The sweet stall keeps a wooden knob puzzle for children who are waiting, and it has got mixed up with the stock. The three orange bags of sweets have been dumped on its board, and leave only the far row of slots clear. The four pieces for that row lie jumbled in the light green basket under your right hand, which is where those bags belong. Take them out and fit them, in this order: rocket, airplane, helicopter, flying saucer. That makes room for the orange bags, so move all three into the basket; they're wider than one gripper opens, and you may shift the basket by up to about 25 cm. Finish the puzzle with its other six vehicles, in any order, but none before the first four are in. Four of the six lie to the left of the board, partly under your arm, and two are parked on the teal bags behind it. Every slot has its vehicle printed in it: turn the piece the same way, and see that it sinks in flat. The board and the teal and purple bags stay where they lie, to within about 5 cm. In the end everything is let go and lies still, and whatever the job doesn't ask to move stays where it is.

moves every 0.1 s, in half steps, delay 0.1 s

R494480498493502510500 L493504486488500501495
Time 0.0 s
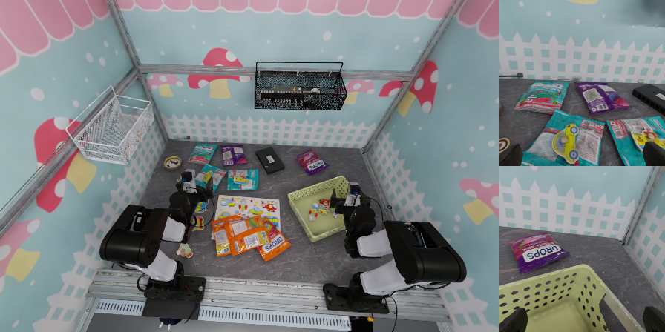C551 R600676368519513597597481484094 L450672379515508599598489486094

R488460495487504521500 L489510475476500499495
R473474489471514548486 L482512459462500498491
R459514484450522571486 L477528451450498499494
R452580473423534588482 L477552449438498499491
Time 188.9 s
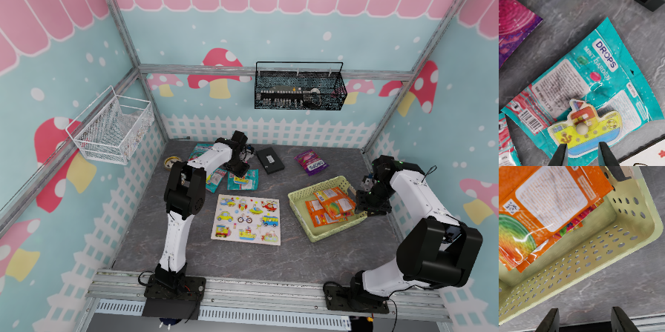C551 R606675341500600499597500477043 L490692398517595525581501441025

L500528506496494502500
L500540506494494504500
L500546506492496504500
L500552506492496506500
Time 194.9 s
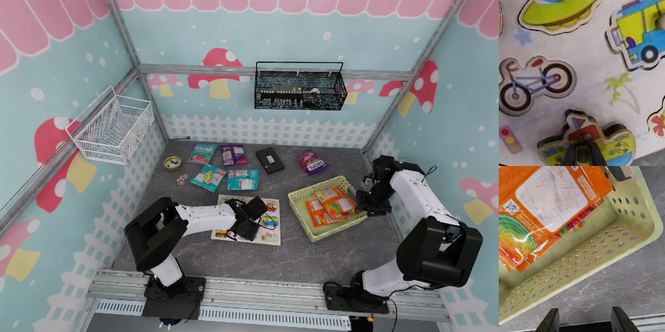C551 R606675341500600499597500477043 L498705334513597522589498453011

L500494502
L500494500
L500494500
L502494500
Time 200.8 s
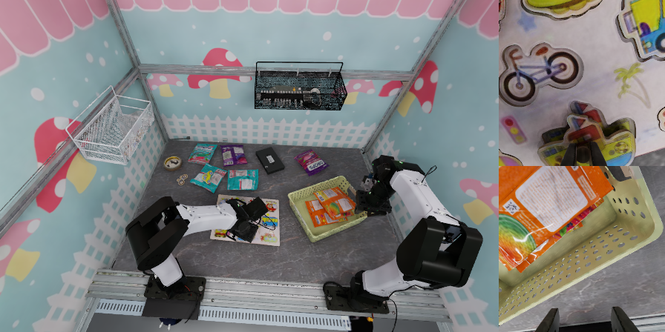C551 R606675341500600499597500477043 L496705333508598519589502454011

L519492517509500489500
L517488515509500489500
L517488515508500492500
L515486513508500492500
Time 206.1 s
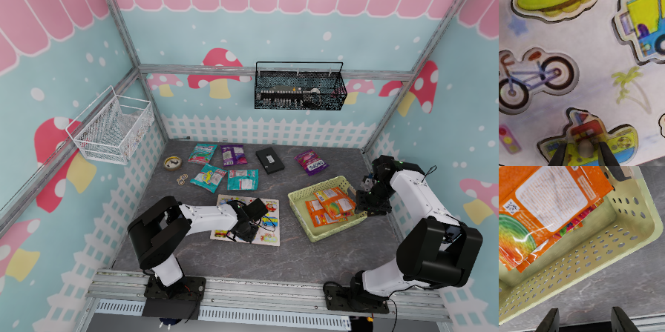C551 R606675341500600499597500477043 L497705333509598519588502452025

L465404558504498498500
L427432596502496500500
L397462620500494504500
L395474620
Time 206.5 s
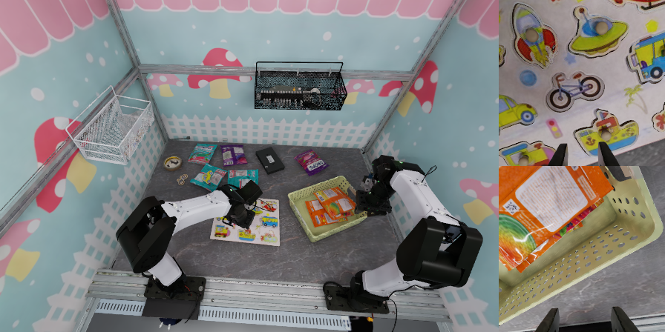C551 R606675341500600499597500477043 L488694346509597521591500459025

L409476621500506504500
L415474625500510502500
L413472627502508502500
L411472625502508502500
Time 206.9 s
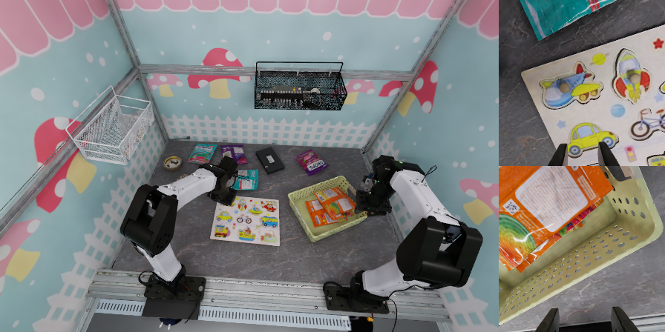C551 R606675341500600499597500477043 L472692367507598519593501462025

L409474623502508502500
L409474623500508502500
L411474619500506502500
L412476615
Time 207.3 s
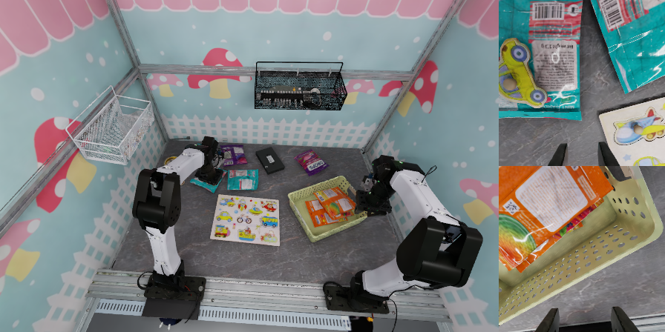C551 R606675341500600499597500477043 L458690387506598520593502464025

L438494576498506502500
L462514540496506500500
L488516505496506500500
L500504500
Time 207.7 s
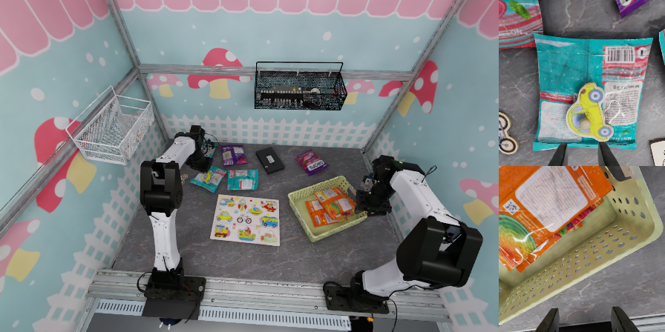C551 R606675341500600499597500477043 L447691400505598519593502464025

L502490504
L502488506
L502488506
L502490504
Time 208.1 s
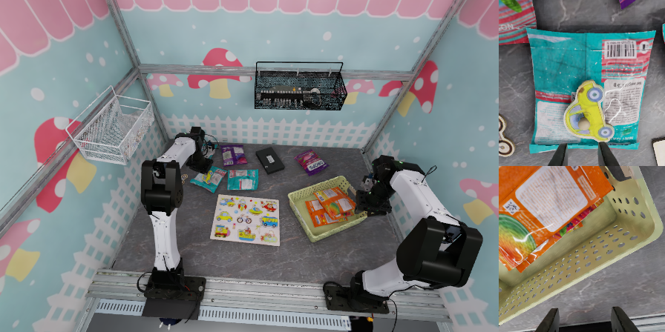C551 R606675341500600499597500477043 L447692399506598518593502463025

L500490506
L500490504
L500490504
L500490504
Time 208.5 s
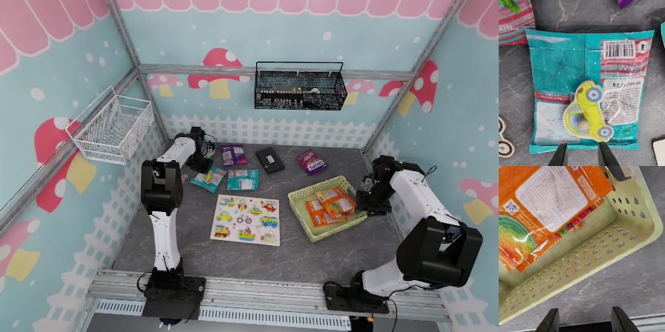C551 R606675341500600499597500477043 L447692400506598518592501462025

L500490504
L500490504
L500490504
L500490504
L500492504
L500492504
L500492504
L500492502
L500492502
L500494500
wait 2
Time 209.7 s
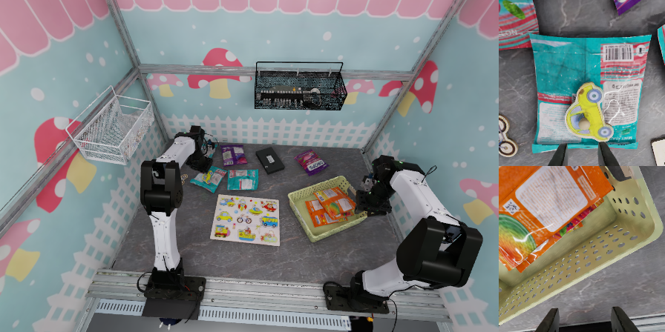C551 R606675341500600499597500477043 L447691400506598520592502462025

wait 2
L500516500502502502500
L500528500506502502500
L500542500506504502500
L498550498
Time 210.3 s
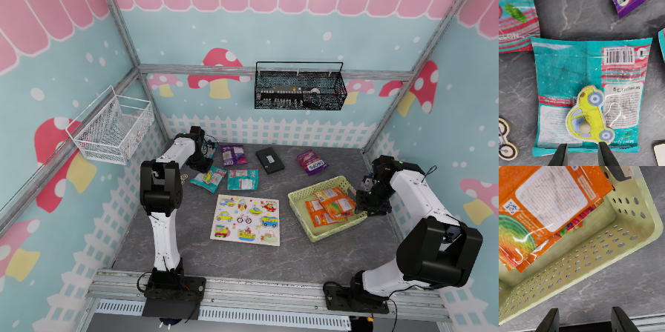C551 R606675341500600499597500477043 L447692400506597521592503462025

L498544502
L498540504500502504500
L498534500
L498534496494502502500
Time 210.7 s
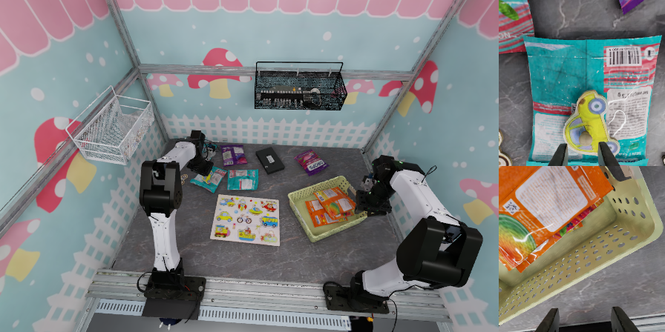C551 R606675341500600499597500477043 L447696401506597524592504461025

L498534492492500502500
L497534490492500502500
L497536490492500502500
L497536490490500503500
L497536490490500503500
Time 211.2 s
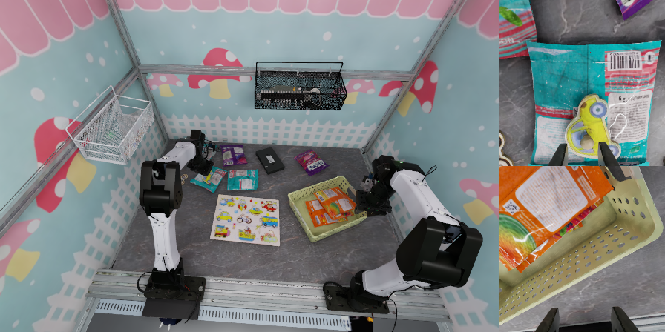C551 R606675341500600499597500477043 L447696402506597525592504461025

L497534488490500503500
L497530490492500502500
L498518492
L500508496
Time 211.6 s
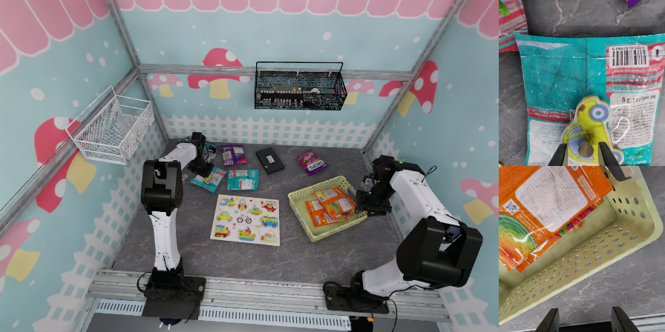C551 R606675341500600499597500477043 L447699401506597522592503461025

hold
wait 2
L502506498
L500510498498500500500
L500508498
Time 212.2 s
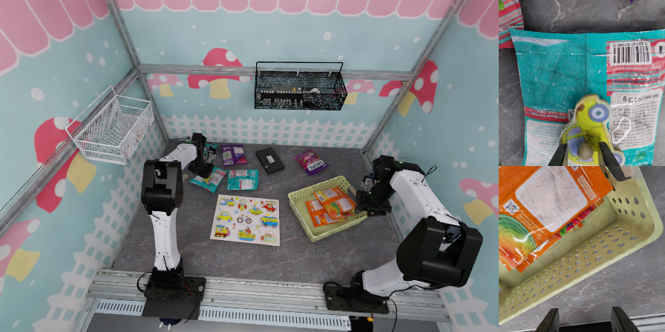C551 R606675341500600499597500477043 L447700400506598521592503461025

L500504500
L500502500498500500495
L500502500498500500495
L500502500498500500492
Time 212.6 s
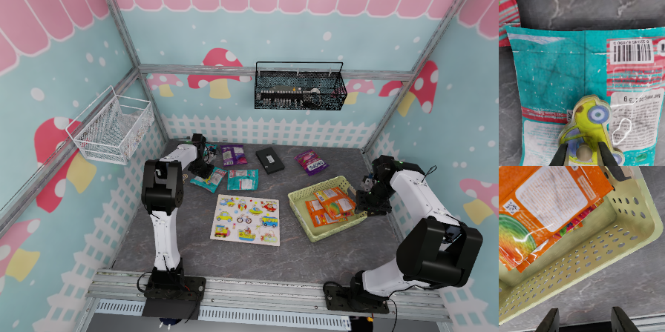C551 R606675341500600499597500477043 L447701400506598521592503461021

L500502500498500500492
L500502500500500500492
L500500500500500500494
L500500500500500500495
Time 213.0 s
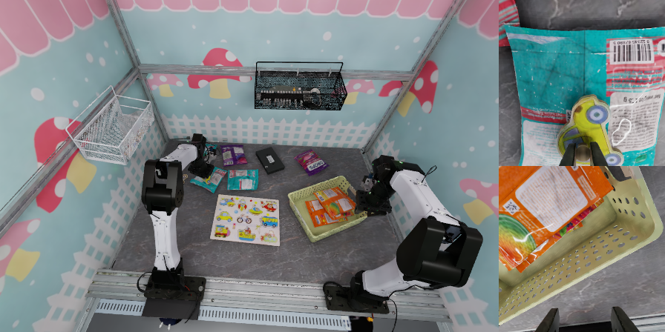C551 R606675341500600499597500477043 L447701400505598521592503461012

L500500500500500500495
L500500500500500500495
L500476500500500500506
L500454500
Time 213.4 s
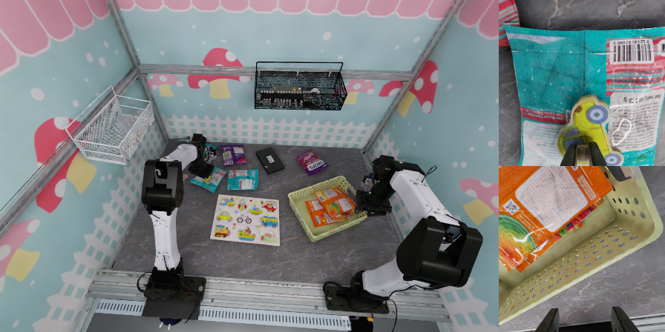C551 R606675341500600499597500477043 L447701400505598520592503461011

L509432485498514502500
L516418471498530504500
L538438430494564508500
L556452397495594510500
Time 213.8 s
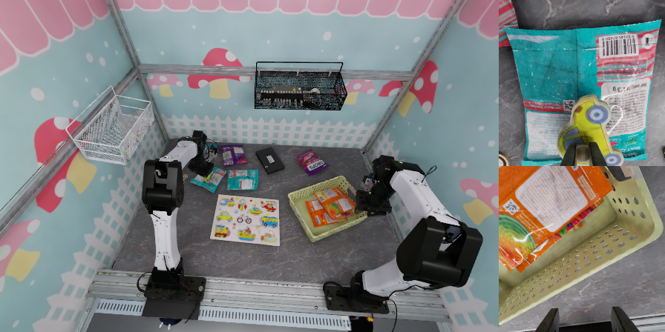C551 R606675341500600499597500477043 L449696397505599515587503450011

L569462376494614508500
L573472370494624506500
L571480376496628500500
L569484376498630496500
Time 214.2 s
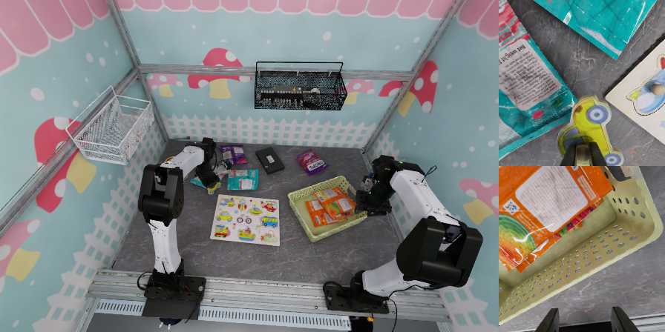C551 R606675341500600499597500477043 L460695377506600505545502411011

L569486380499628490500
L571488380499628486500
L559502405501604484500
L546518427501582484500
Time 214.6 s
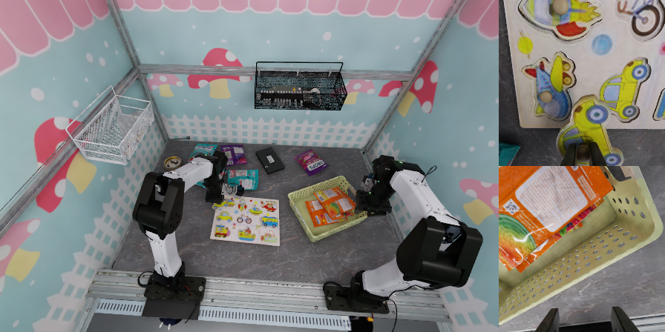C551 R606675341500600499597500477043 L470697358508600495484496401011

L528524462503550486500
L517522487505528488500
L512516501507512490500
L510520501505506490500
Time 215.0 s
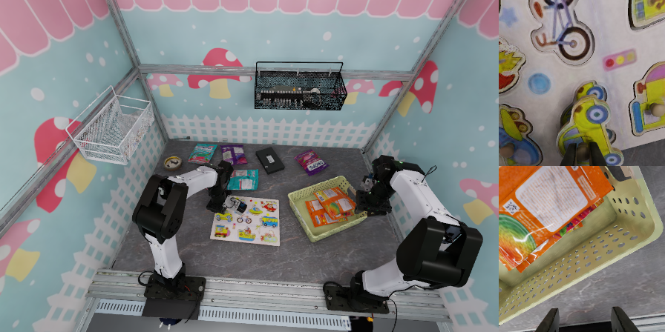C551 R606675341500600499597500477043 L473702354510599493465497406011

L508514496502502492500
L508508494500502492500
L508500494500500492500
L506496492500500492500
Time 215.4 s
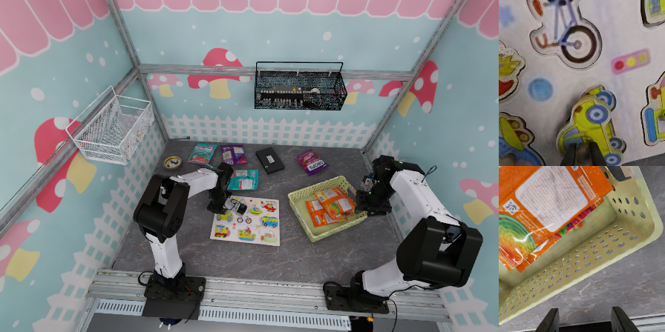C551 R606675341500600499597500477043 L473705355511599495463499407011

L505496490498500494500
L505496490498500494500
L504494492
L502494494
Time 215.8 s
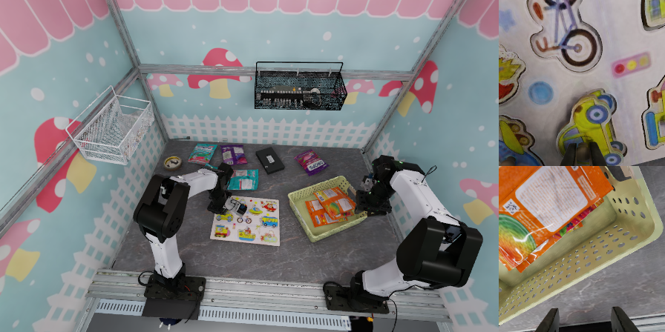C551 R606675341500600499597500477043 L474705354512599494463499407011

L502492498
L502490500
L502490502
L500492502
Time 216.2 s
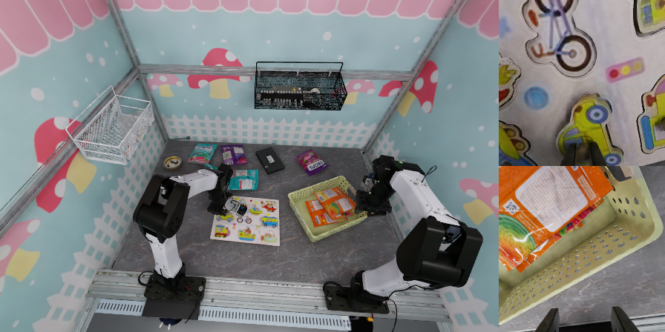C551 R606675341500600499597500477043 L474705353513599494463499407011

hold
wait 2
L498500498504500504500
L496500500511500509500
L494502502513500511500
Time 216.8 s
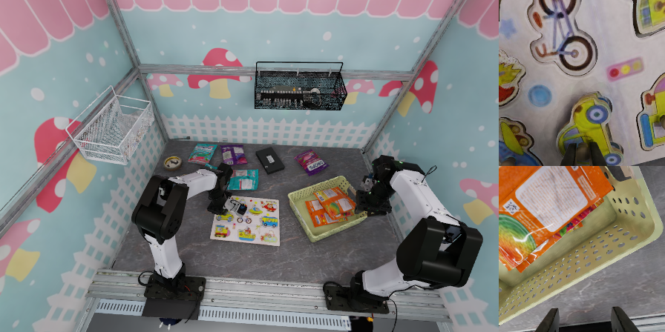C551 R606675341500600499597500477043 L474704353513599495462500407011

L494502506513500511500
L495504510510498507500
L495504510508496506500
L497502510506496504500
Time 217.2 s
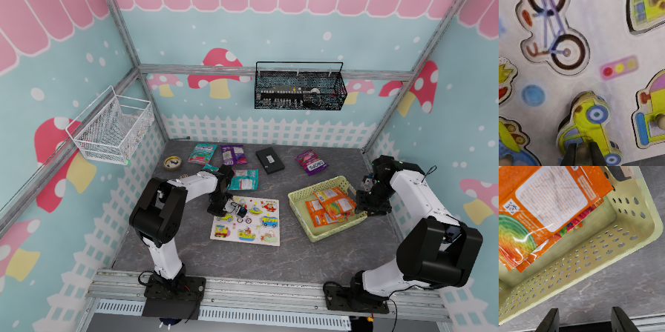C551 R606675341500600499597500477043 L473704353510599498461502408011

L499502510506496504500
L498502508
L500502504
hold
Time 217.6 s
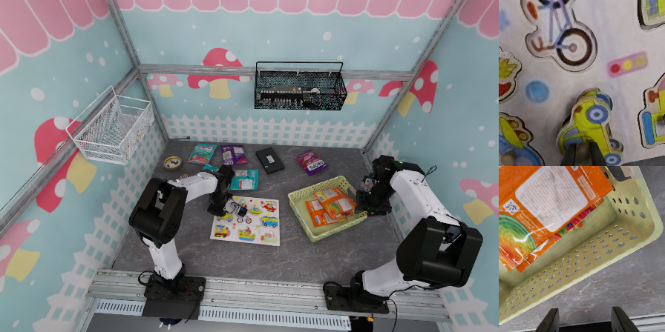C551 R606675341500600499597500477043 L473704354508600501463504407011

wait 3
L500500498498502500500
L502502496496502498500
L502504496
L502506496
L502506496
L502508496
L502506496
L502506496
L502506496
L502506496
L502506496
L502506496
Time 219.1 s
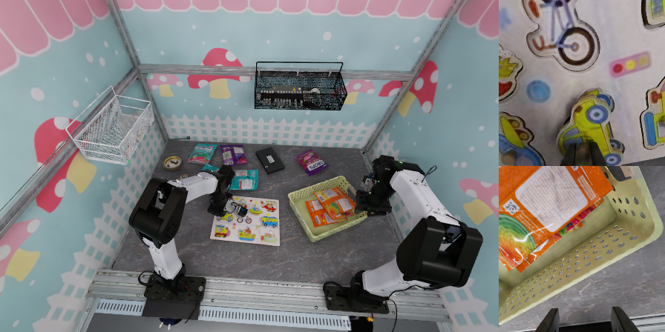C551 R606675341500600499597500477043 L473704354509600501463504407011

L500506496
L500506498
L498506498
L500504498
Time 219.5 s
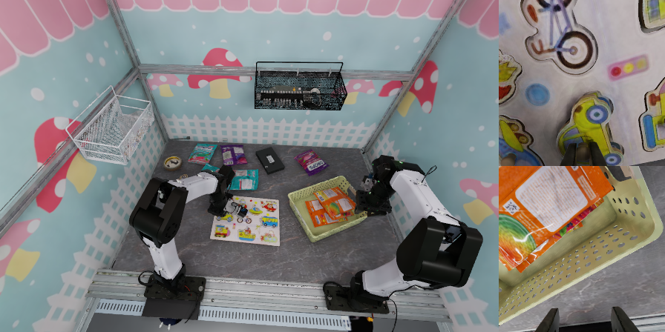C551 R606675341500600499597500477043 L474705353509600500462504407011

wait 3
L498502500498500502500
L498506498
L498508498496500502500
L498508498
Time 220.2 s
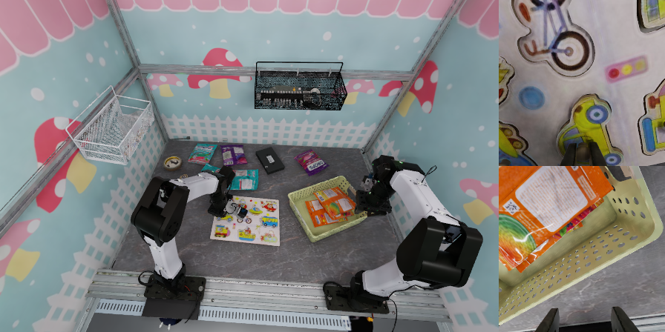C551 R606675341500600499597500477043 L473706353508600499462502407011

L498506498496500502500
L498506498
hold
hold
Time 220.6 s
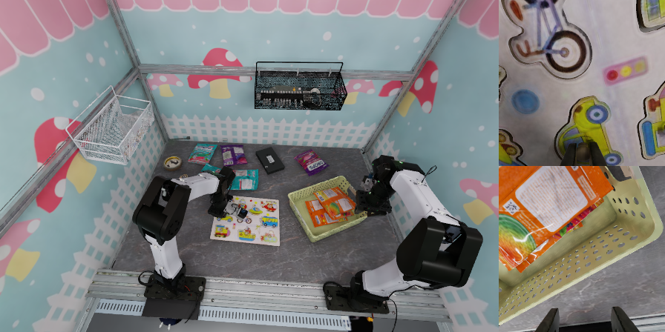C551 R606675341500600499597500477043 L473707353508600497462500407011

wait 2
L500502500498500502514
L500502500498500502514
L500502498498500502510
L496502496
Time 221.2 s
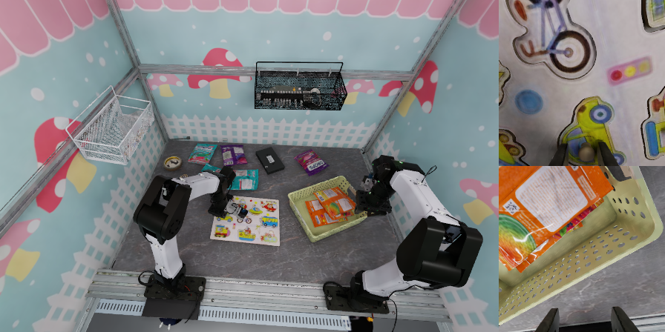C551 R606675341500600499597500477043 L473707353508600497462500407024

L496502496
L498502496
L498476496
L496448496
L492422502500492502500
L489398517506482500500
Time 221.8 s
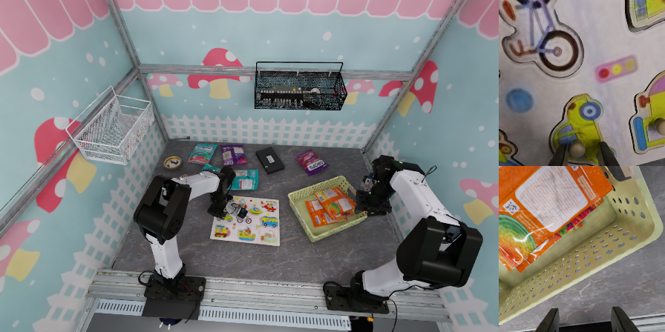C551 R606675341500600499597500477043 L473705351506600493462496408025

L466414540510446503500
L443438553511412509500
L421466565509384514500
L416478569511372515500
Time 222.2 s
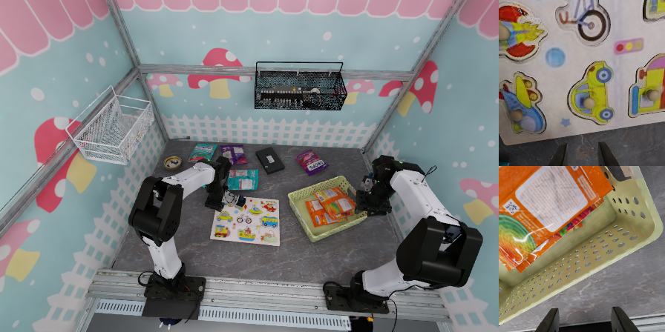C551 R606675341500600499597500477043 L466695357504600496493496400025

L418486575513368513500
L420488577515366513500
L420486581519364513500
L419484583523364513500
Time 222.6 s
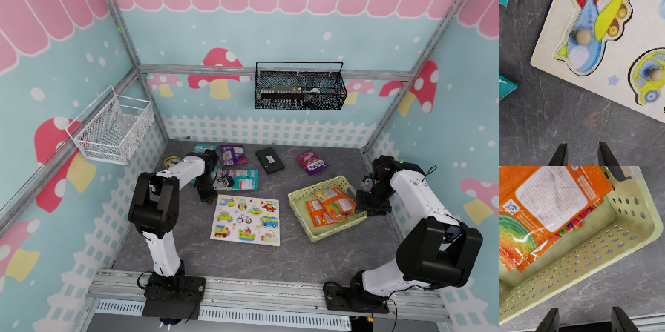C551 R606675341500600499597500477043 L454696366498600498554500416025

L417482583527364511500
L415482583529364510500
L415482585533362508500
L415482589535362508500
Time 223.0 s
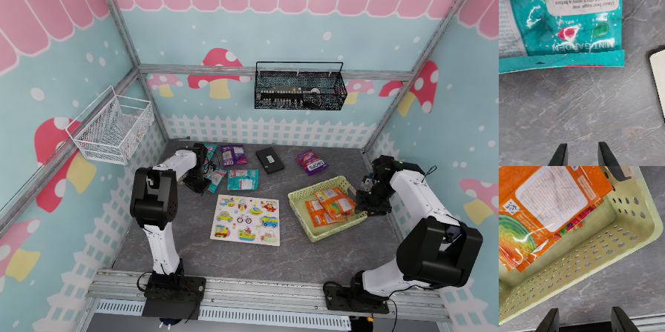C551 R606675341500600499597500477043 L442696376492600501594508466025

L413482589538362506500
L413482591540362506500
L411480589542364506500
L409480591544364506500
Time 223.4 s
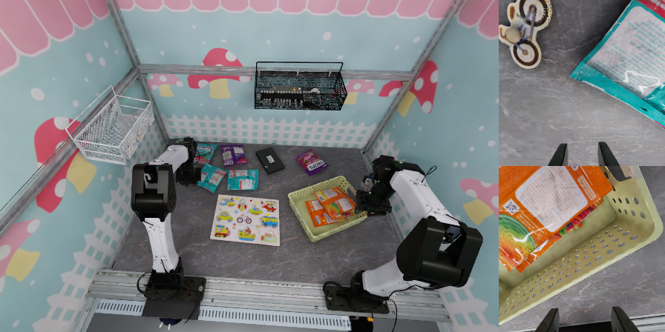C551 R606675341500600499597500477043 L430697386487599505594511531025

L409478589546366505500
L409478587548368503500
L426492570540396504500
L445506553534424506500
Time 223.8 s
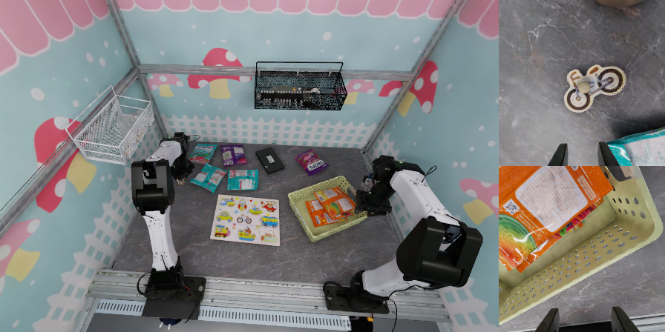C551 R606675341500600499597500477043 L420698395482598510564504576025

L464504536524454507500
L476494529519474509500
L479488523515484509500
L479486519513490509500
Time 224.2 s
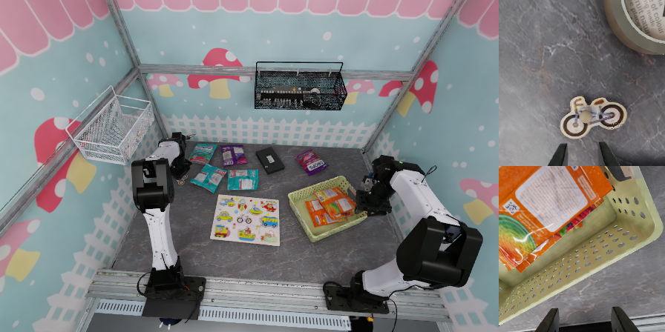C551 R606675341500600499597500477043 L417700398480597512546498589025

L479486519513492509500
L481486517511494509500
L483488515508494508500
L486490509506496506500
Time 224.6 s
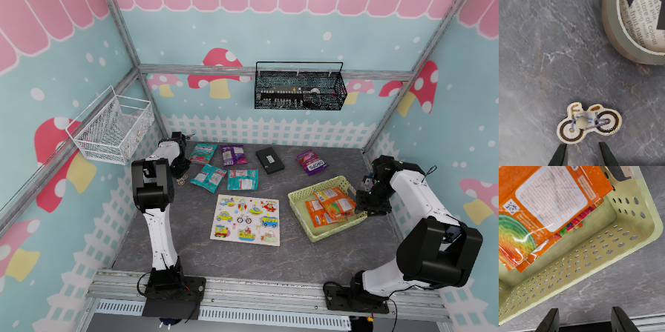C551 R606675341500600499597500477043 L416700400478596514543497590025

L490492507
L494494502
L498494500
L502494500
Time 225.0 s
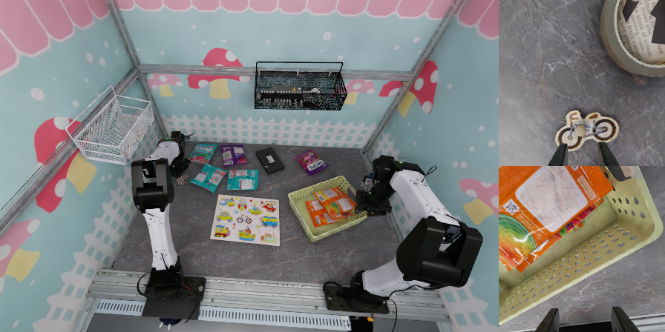C551 R606675341500600499597500477043 L415699401476596516542496591025

L502496498
L502496498
L502496498
L502494500
L502494500
L502494500
L502494500
L502494500
L502506500496500498500
L500518500494502496500
L500530500490502497500
L500542504490500497500
L500548504488502495500
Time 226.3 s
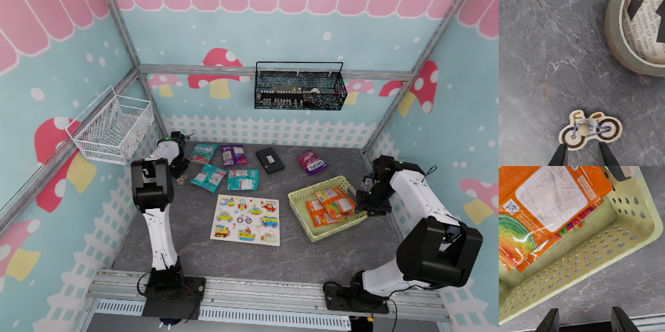C551 R606675341500600499597500477043 L414699400476596514541497591025

L502554500488502495500
L502544500490502497500
L502536502492502496500
L502530504494502496500
